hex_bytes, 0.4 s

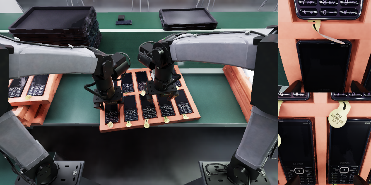R 79 480 335, 1 100 -1, 99 -1 16, 71. L -120 508 319, 0 100 -1, 99 0 15, 66. Camera 548, -1 79 61, 100 1 0

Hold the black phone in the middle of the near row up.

80080080080080080038282F7C16B374E8C9B9F446
